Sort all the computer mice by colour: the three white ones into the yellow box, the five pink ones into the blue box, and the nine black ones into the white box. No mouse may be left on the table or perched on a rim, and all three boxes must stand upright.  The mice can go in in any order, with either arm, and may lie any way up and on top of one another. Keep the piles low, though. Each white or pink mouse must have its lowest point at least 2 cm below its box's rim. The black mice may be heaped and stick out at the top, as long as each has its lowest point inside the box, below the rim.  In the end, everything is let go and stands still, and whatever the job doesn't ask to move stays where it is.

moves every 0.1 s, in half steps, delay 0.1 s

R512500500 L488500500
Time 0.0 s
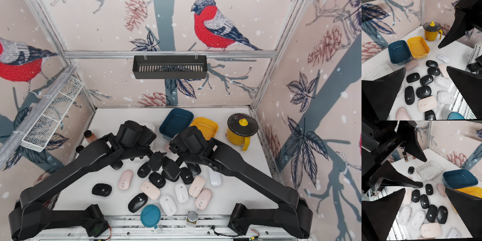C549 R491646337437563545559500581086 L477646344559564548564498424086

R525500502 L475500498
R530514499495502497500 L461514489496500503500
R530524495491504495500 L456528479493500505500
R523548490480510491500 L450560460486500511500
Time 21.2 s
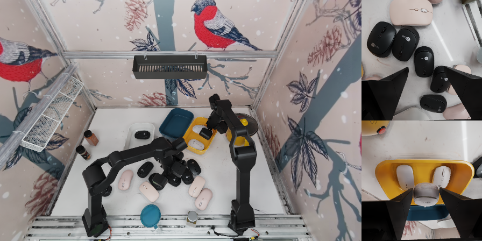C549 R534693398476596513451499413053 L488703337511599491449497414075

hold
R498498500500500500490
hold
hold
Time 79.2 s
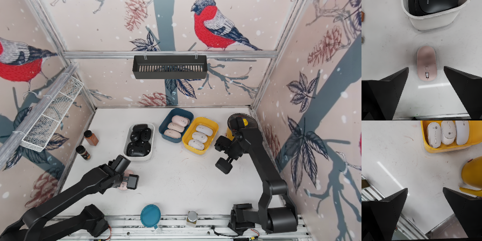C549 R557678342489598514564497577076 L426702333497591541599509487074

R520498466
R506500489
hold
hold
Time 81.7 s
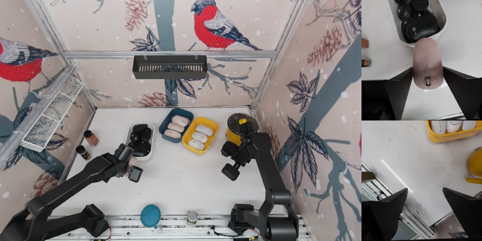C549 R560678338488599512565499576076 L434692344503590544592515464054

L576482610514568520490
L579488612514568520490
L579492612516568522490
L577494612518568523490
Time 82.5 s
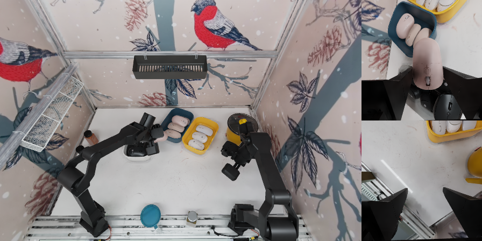C549 R560678338488599512565499576076 L466689389523583551519548414054

L578496610527562528490
L576496607529560527490
L560498585524546522490
L546498563517534517490
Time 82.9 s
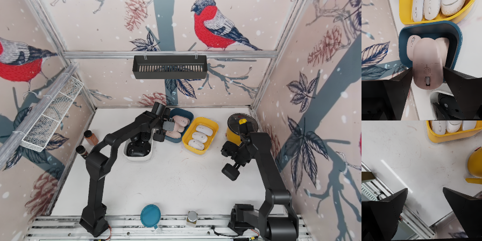C549 R560678338488599512565499576076 L481689410531578554474562426054

L522498533508516509490
L506498511502506502490
hold
hold
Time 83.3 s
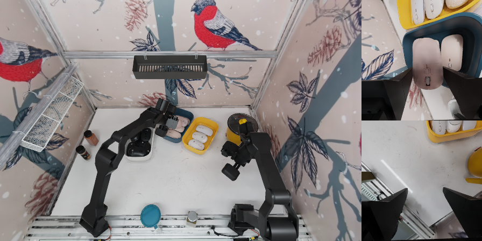C549 R560678338488599512565499576076 L485689416533577554463564432054

hold
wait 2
L502514500496500503490
L502528502493500505490
L500546502489500508490
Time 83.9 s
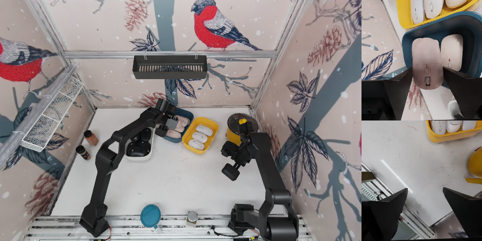C549 R560678338488599512565499576076 L485691416533578553463562431054

L498558502485500509490
L500546502491500506490
L498528500
L498510500500500500514
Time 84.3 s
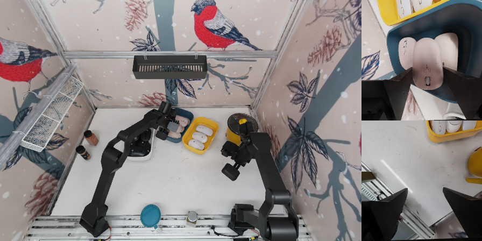C549 R560678338488599512565499576076 L485701416529583547460555427054

L498504500500500500513
L500484500506500497510
L500472500509500494500
L482446479503498495500
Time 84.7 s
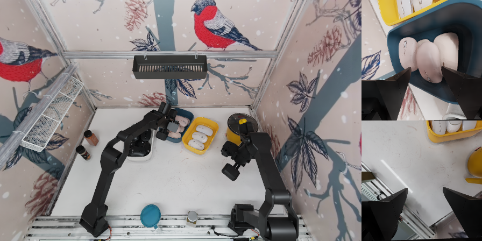C549 R560678338488599512565499576076 L485699416530582549461557428065

L462424458494496499500
L441438429478492504500
L426460412467490508500
L415480399467490506510
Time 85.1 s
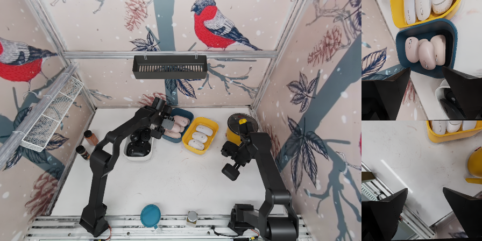C549 R560678338488599512565499576076 L477686406528585544463552423066

L413484398472488503510
L413490398476488502505
L413494398476488504500
L411496396474488505500
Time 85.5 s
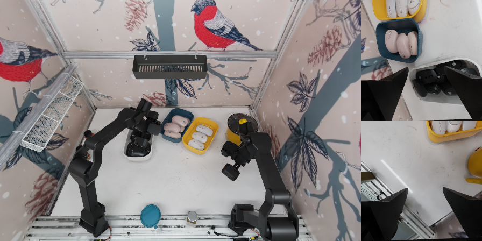C549 R560678338488599512565499576076 L459682386523593529469535412075

L411496396474486503500
L413498396476486502500
L413498396476488502500
L413496396476488502500
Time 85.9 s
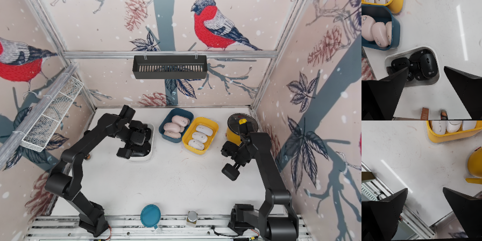C549 R560678338488599512565499576076 L441681366519597515477519405075

L415494395478488502500
L415496397478486502500
L417496399480486501500
L433496420484490501500
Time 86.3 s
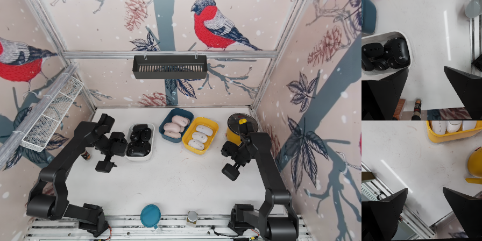C549 R560678338488599512565499576076 L424679346517599502486504401075

L451498442488494500500
L476498470494498499500
L492500489
hold
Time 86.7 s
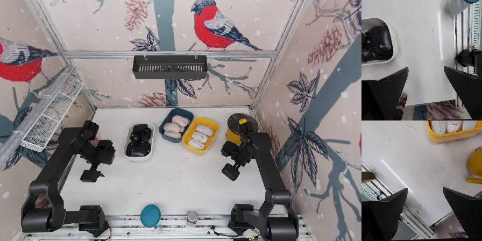C549 R560678338488599512565499576076 L415678336517598495489497401075

hold
hold
hold
hold
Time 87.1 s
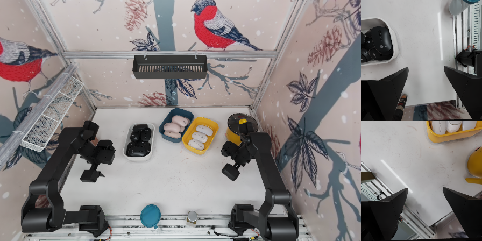C549 R560678338488599512565499576076 L415678336517598495489497401075

hold
hold
hold
hold
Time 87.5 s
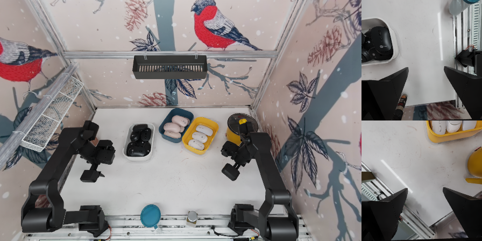C549 R560678338488599512565499576076 L415678336517598495489497401075

hold
hold
hold
hold
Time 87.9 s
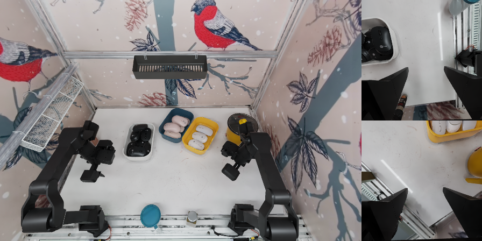C549 R560678338488599512565499576076 L415678336517598495489497401075

done
